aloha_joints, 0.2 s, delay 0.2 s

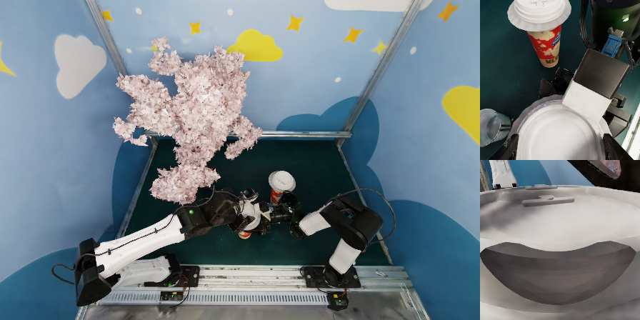R joints 43 100 23 65 -56 -10, 180 23 129, -10 99 -12, 99 10 -2, 80. L joints -57 62 51 -30 -2 -1, 181 28 212, 42 -62 -66, -83 -56 0, 72. Camera -132 56 888, 64 -1 -77, 0 -100 1
[-0.996, 1.082, 0.893, -0.518, -0.035, -0.010, 0.78, 0.759, 1.749, 0.403, 1.142, -0.982, -0.168, 0.87]

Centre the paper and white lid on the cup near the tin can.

[-1.003, 1.084, 0.877, -0.510, -0.048, -0.017, 0.77, 0.766, 1.743, 0.400, 1.138, -0.977, -0.164, 0.84]
